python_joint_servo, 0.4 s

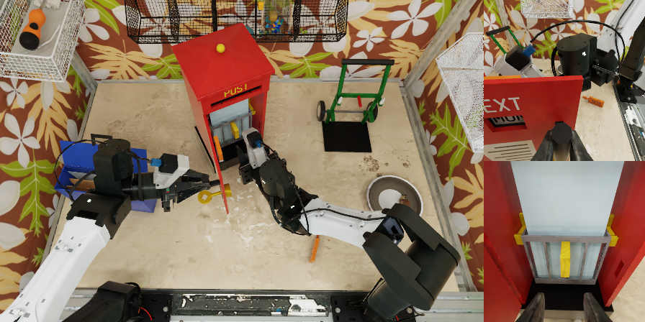R joints 46 100 49 39 19 4, 385 15 167, 87 44 -22, 45 -89 1, 37. L joints -10 64 45 -13 66 30, 246 103 258, 17 -96 -21, -98 -17 0, 17. Camera -5 10 855, 45 2 -89, 1 -100 -2
right.servo_j([0.799, 1.750, 0.855, 0.681, 0.327, 0.065])
right.gripper.move(0.037)
left.servo_j([-0.170, 1.117, 0.786, -0.224, 1.160, 0.529])
left.gripper.move(0.017)

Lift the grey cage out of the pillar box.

right.servo_j([0.804, 1.774, 0.875, 0.673, 0.350, 0.075])
right.gripper.move(0.035)
left.gripper.move(0.011)
